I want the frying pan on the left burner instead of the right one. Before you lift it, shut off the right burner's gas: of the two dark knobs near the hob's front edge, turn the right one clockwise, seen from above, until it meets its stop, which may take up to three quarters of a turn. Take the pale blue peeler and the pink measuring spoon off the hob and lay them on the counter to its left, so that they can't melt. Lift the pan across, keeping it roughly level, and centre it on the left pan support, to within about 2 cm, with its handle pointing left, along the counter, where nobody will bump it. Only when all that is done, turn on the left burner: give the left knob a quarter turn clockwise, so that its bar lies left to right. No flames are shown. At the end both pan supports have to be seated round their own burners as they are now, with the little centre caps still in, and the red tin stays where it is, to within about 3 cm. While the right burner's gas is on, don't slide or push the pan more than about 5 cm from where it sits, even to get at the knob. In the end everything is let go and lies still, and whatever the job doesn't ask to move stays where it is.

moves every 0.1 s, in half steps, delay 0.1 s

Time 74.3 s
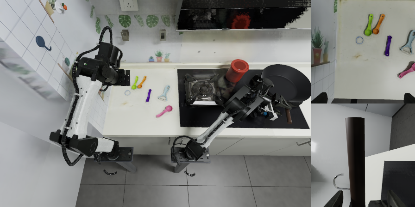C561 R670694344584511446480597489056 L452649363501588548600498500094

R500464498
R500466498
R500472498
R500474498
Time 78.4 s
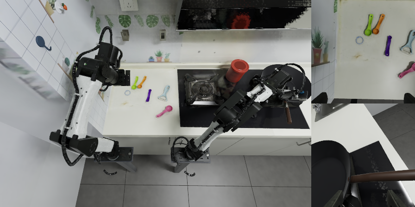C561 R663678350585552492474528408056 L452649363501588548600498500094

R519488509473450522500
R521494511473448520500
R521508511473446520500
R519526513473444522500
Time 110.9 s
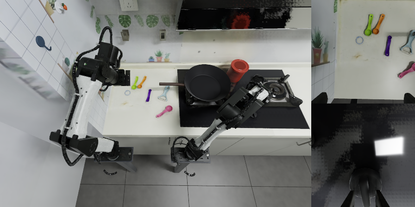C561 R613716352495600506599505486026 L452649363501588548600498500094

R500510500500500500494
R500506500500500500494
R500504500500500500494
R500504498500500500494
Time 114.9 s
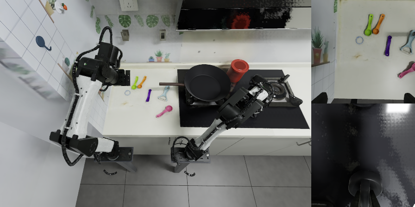C561 R613717352495600507498506400011 L452649363501588548600498500094

R500496500
R500496500
R500496498
R500496498
R500496498
R500488498500500500514
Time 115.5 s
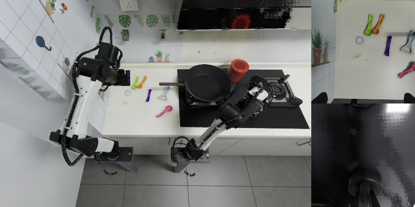C561 R613717352495600507497506400011 L452649363501588548600498500094

R500478498
R500456498498500500510
R500434500
R502400502500498496517
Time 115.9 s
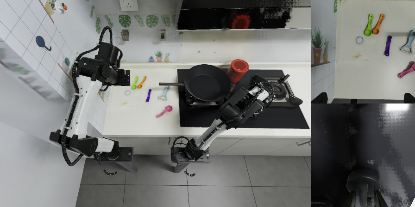C561 R613716351494600506497506400024 L452649363501588548600498500094

R500378500500498496516
R494362496500498498524
R490354493500498498517
R485394487498498500509
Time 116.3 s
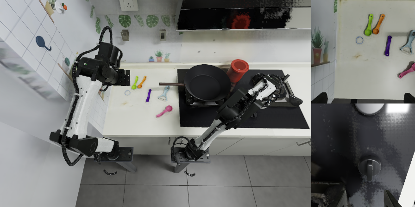C561 R616701353496600507497507400052 L452649363501588548600498500094

R479436483
R477470483494498504500
R485478489
R492478494
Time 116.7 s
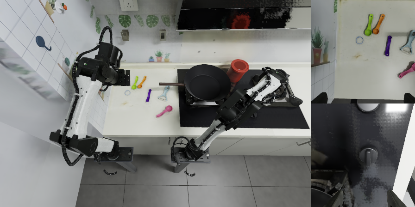C561 R614693353495600507497506400056 L452649363501588548600498500094

R496478496
R496478498
R498478498
R498478498
R498478498
R498478498
R498478498
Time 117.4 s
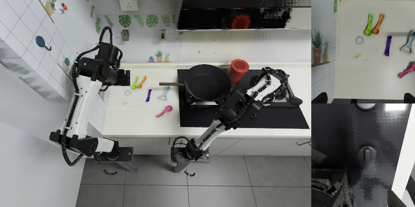C561 R614693352494600506497506400056 L452649363501588548600498500094

R500478500
R500480500
R500484500
R498490500
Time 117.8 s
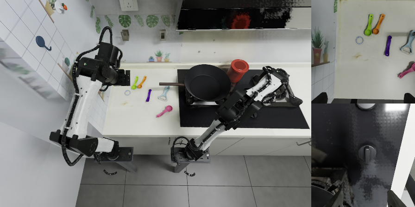C561 R614692352494600506497506400056 L452649363501588548600498500094

R500492500
R500492502
R500492502
R500492502
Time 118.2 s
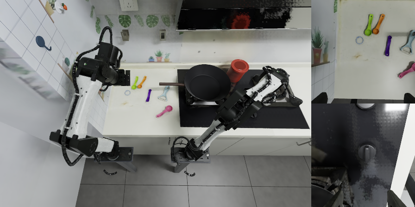C561 R613691352494600506497506400056 L452649363501588548600498500094

R500492500
R502492500
R502492500
R502494500
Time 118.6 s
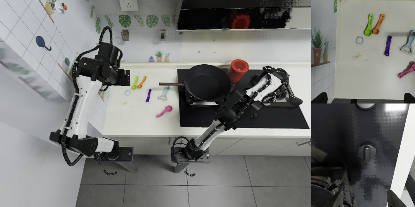C561 R613691352494600506497506400056 L452649363501588548600498500094

R502494500
R500494500
R500494500
R500494500
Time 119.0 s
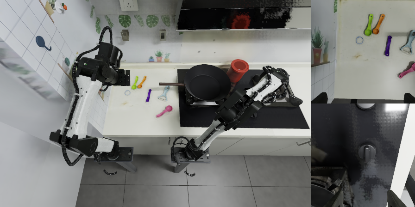C561 R613691352495600506497506400056 L452649363501588548600498500094

R502494500
R502496500
R502496500
hold
R502496500
R502496500
done
